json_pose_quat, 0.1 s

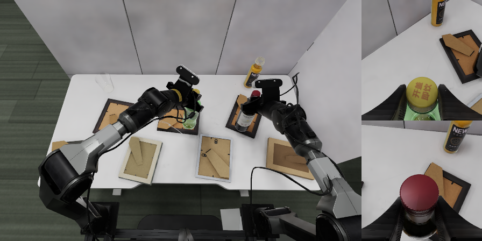R 387 -260 245, 69 8 -72, 12 -99 1, 29. L 392 -39 273, 56 -49 -67, -66 -75 0, 30. Camera 3 -5 848, 44 2 -90, 3 -100 -1
{"right": {"position": [0.387, -0.260, 0.245], "rotation": [0.019, -0.925, -0.056, -0.374], "gripper": 0.029}, "left": {"position": [0.392, -0.039, 0.273], "rotation": [0.143, 0.854, -0.322, 0.382], "gripper": 0.030}}

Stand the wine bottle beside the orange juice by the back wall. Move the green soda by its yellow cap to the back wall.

{"right": {"position": [0.392, -0.258, 0.274], "rotation": [0.025, -0.907, -0.054, -0.416], "gripper": 0.000}, "left": {"position": [0.392, -0.040, 0.301], "rotation": [0.154, 0.841, -0.317, 0.410], "gripper": 0.000}}
